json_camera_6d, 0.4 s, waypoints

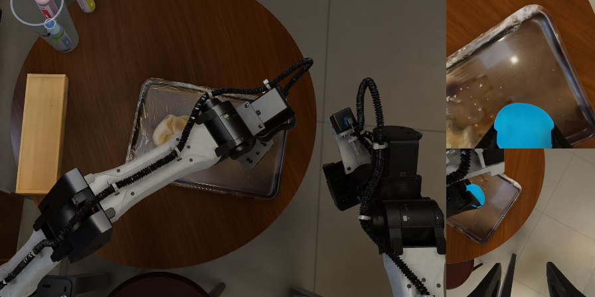R 196 24 924, -19 -28 94, 91 -40 7, 48. L 42 -14 1055, 15 4 99, 76 64 -14, 44. Camera 1091, 0 -19 -98
{"right": {"position": [0.196, 0.024, 0.924], "rotation": [-0.355, -0.875, -0.329, 0.914, -0.399, 0.073], "gripper": 0.048}, "left": {"position": [0.042, -0.014, 1.055], "rotation": [0.637, -0.768, -0.065, 0.756, 0.639, -0.140], "gripper": 0.044}}

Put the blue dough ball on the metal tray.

{"right": {"position": [0.196, 0.024, 0.924], "rotation": [-0.355, -0.874, -0.331, 0.915, -0.398, 0.071], "gripper": 0.050}, "left": {"position": [0.038, -0.006, 1.083], "rotation": [0.629, -0.776, -0.044, 0.768, 0.629, -0.120], "gripper": 0.037}}
